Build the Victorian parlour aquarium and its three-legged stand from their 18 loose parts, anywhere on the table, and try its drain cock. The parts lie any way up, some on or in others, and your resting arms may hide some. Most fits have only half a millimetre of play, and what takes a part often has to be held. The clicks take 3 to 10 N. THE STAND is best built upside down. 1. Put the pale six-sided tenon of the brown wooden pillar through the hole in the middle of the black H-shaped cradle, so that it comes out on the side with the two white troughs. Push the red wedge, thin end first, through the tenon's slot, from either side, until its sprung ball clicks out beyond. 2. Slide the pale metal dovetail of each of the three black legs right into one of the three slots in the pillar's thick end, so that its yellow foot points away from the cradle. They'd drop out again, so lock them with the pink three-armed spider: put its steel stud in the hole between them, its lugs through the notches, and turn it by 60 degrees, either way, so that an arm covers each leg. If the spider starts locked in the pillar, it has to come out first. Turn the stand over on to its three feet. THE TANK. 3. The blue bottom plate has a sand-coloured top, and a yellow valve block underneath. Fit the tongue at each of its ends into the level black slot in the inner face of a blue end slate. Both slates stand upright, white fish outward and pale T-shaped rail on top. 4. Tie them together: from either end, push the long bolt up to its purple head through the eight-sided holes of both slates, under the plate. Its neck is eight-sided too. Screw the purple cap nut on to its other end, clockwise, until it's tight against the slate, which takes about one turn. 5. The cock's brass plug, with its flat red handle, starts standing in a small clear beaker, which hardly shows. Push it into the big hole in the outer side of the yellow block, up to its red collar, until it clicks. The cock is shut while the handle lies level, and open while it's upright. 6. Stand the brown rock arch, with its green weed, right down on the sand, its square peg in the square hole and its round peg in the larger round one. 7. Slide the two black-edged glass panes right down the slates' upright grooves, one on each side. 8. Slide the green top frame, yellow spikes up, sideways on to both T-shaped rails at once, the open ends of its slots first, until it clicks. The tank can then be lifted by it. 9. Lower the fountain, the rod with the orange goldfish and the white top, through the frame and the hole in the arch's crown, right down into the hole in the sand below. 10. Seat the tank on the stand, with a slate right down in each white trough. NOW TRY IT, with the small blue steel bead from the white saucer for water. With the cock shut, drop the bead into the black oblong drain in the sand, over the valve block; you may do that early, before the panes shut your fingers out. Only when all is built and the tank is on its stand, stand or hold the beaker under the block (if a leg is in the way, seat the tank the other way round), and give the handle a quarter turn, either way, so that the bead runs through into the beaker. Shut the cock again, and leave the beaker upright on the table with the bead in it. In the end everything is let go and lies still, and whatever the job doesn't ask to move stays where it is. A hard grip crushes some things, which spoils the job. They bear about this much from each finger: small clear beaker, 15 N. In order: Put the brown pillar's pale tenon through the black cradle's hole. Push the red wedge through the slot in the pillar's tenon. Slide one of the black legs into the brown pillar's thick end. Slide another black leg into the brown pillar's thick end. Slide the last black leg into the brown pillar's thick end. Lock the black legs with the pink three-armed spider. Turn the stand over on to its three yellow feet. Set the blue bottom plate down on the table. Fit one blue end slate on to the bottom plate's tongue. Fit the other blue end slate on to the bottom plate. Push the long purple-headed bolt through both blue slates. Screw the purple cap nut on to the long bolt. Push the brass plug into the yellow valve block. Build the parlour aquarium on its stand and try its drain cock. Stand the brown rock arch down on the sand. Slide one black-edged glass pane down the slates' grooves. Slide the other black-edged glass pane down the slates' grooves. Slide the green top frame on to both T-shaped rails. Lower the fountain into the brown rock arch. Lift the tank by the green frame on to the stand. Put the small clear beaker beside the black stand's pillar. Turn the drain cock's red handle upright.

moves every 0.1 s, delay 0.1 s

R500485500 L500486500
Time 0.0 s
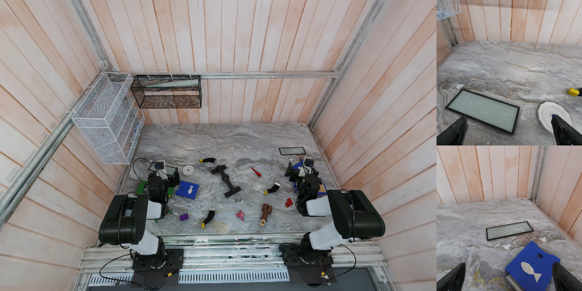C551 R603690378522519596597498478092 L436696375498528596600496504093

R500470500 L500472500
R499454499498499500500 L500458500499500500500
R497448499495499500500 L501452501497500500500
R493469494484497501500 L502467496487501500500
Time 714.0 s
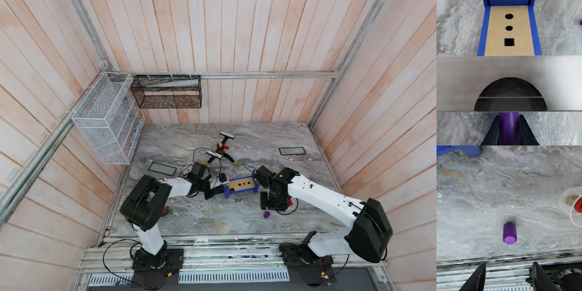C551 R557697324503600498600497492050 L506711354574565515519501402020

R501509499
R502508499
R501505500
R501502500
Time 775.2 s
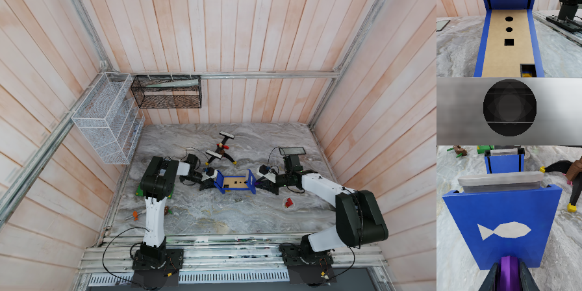C551 R546696354421560516525506597023 L503713361593532482481500402020

R499499496485503504490
R499499496489502503490
R499499496493501502490
R499499496495500502490
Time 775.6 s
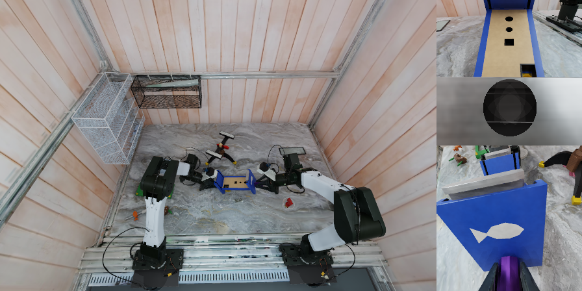C551 R546696354421560514528515595023 L503713361593532482481500402020

R499499496496499502490
R499499496496499502490
R499499496496499502490
R499499496496499502490
R499499496497499502490
R499499496497499502490
R499499496497499501490
R499499496497499501490
R499499496497499501490
R499499496492500502490
R499499496488502503490
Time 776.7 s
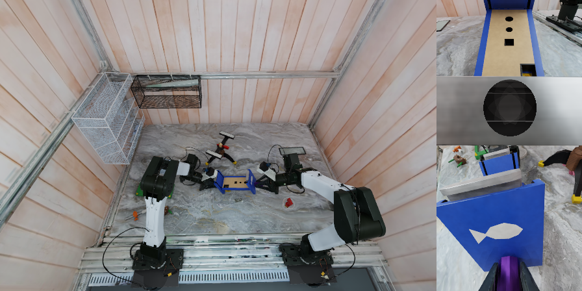C551 R546696354421560513529517594023 L503713361593532482481500402020

R499499497484504504490
R499499497483505505490
R499499497482505505490
R499499497482505505490
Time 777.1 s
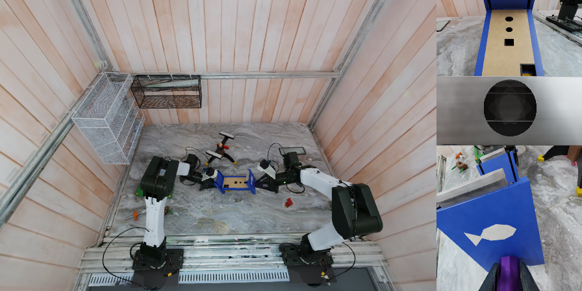C551 R546696354420559509532531589023 L503713361593532482481500402020

R499499497482506505490
R499499497482506505490
R499499497483506505490
R499499497482505505490
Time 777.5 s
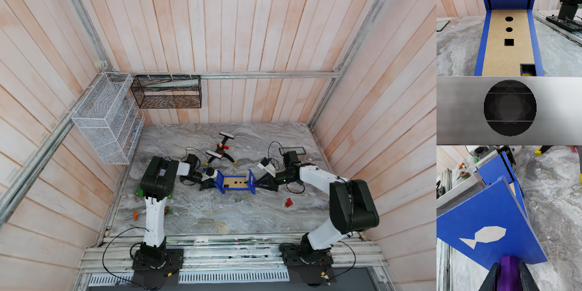C551 R546697354418557505537546581023 L503713361593532482481500402020

R499499497482505505490
R499499497482505504490
R499499497482506504490
R499499497482506504490
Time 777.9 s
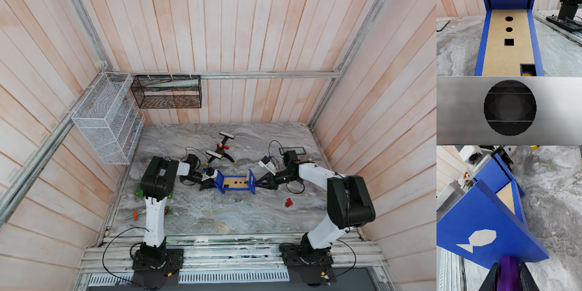C551 R546697354416555501539559570023 L503713361593532482481500402020

R499499497482506505490
R499499496482506505490
R499499496482506505490
R499499497482505505490
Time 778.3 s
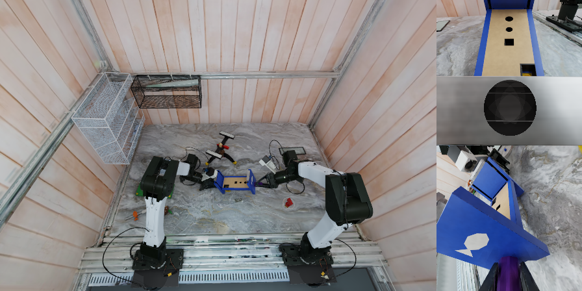C551 R546697354414552498542570558023 L503713361593532482481500402020

R499499497481505505490
R499499496481505505490
R499499496482506504490
R499499496482506504490
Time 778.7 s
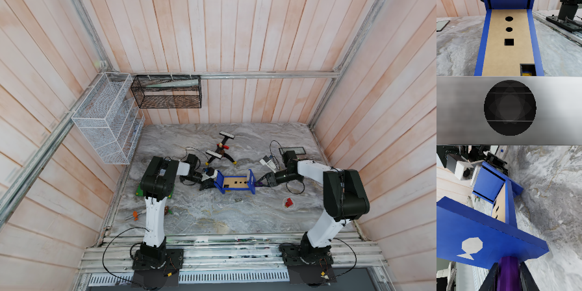C551 R546697354412548495542580543023 L503713361593532482481500402020

R499499496482506504490
R499499497481506505490
R499499496481505505490
R499499496481505505490
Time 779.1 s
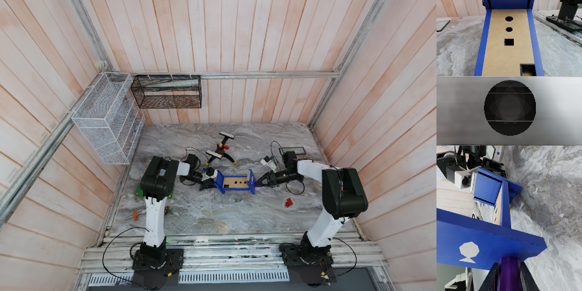C551 R546697354411545494542586529023 L503713361593532482481500402020

R499499496481505505490
R499499496481506504490
R499499496486504503490
R499499496491502502490
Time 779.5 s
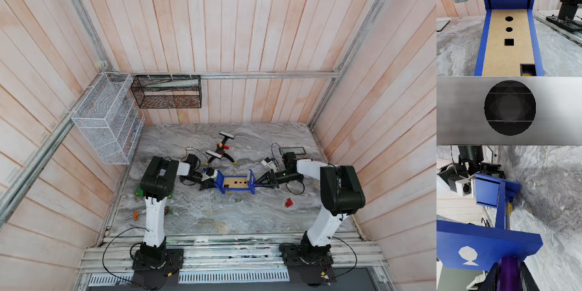C551 R546697354409541493540591511023 L503713361593532482481500402020

R499499496494501502490
R499499496496500502490
R499499496496500502490
R499499496497500502490
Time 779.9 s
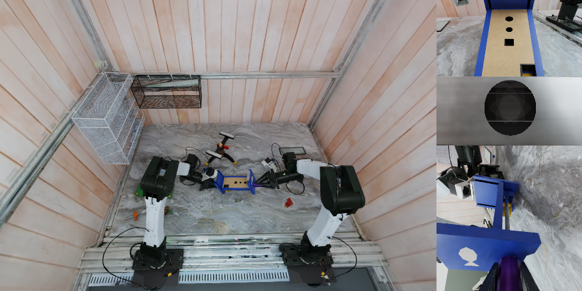C551 R546697354409541493540591509023 L503713361593532482481500402020

R499499497497500502490
R499499497497500502490
R499499496497500502490
R499499497497500502490
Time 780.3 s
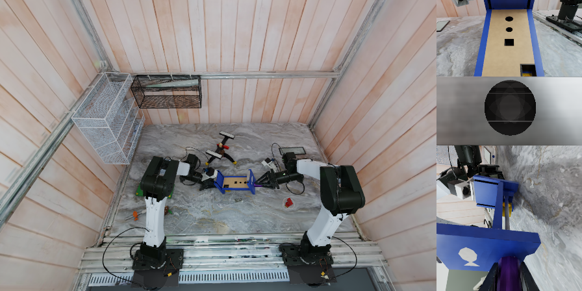C551 R546697354409541493540591508023 L503713361593532482481500402020

R499499497498500502490
R499499497498499502490
R499499497498499502490
R501498496498499502490
